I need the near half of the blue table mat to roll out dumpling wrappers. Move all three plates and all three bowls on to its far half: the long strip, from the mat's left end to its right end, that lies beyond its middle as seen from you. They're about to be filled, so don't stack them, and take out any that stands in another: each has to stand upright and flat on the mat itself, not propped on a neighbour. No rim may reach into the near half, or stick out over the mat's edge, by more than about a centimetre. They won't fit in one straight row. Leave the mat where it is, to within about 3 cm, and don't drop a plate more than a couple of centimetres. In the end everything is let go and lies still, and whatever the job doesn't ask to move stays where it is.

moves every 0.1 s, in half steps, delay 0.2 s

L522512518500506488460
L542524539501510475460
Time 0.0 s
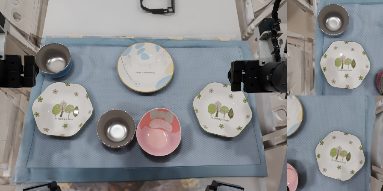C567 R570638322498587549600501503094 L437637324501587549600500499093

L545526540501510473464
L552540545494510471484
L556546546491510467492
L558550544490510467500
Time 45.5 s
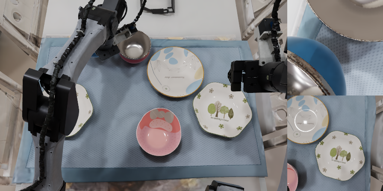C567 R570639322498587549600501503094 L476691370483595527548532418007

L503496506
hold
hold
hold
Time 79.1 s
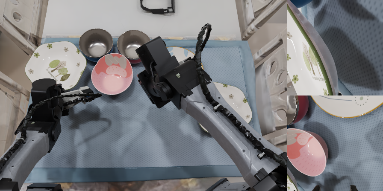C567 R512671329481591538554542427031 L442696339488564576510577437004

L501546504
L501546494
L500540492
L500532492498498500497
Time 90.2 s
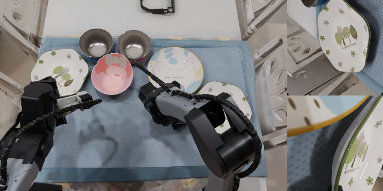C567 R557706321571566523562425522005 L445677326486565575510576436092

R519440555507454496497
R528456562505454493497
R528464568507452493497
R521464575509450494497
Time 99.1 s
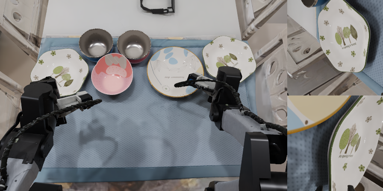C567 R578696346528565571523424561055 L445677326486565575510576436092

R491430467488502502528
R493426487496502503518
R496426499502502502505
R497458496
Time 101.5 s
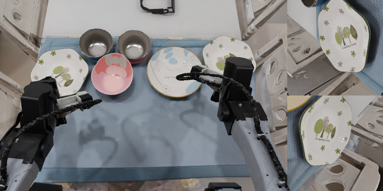C567 R576677343528564572524423559093 L445677326486565575510576436092

hold
hold
hold
hold
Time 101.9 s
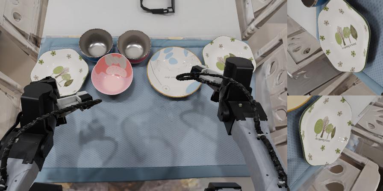C567 R576677343528564572524423559093 L445677326486565575510576436092

hold
hold
hold
hold
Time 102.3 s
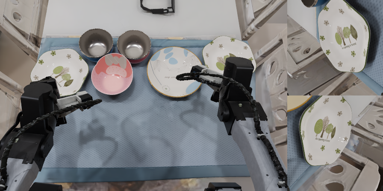C567 R576677343528564572524423559093 L445677326486565575510576436092

done
